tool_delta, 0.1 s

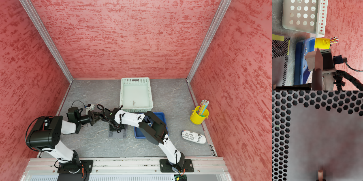R -128 871 368, -2 99 15, 99 0 12, 3. L -234 785 428, 92 14 36, 12 -99 7, 10. Camera 888, 0 77 64, 100 0 0

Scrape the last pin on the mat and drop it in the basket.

R498519461503503481497 L500500500500500500490
